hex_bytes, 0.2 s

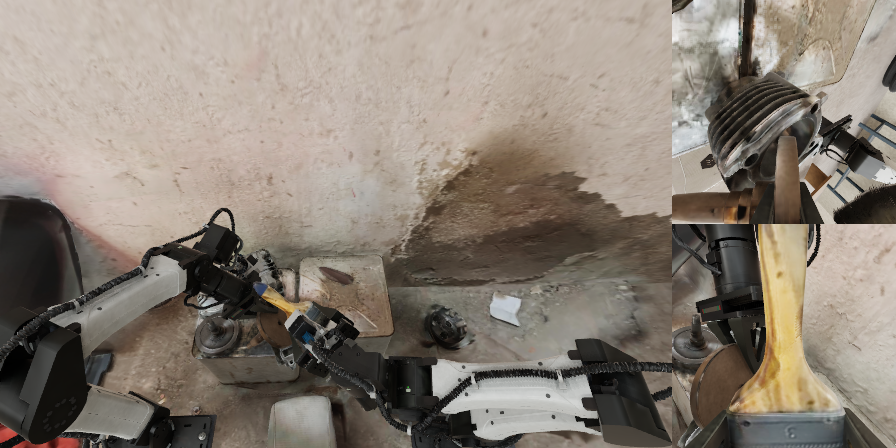R -46 610 248, -63 28 73, 63 -36 69, 65. L -130 693 304, 70 70 -10, 70 -67 24, 12. Camera 815, 1 78 62, 100 -2 0

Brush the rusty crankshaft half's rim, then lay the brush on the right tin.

7459158387996A090EBD57FE7F77FB81B8007F6FFF
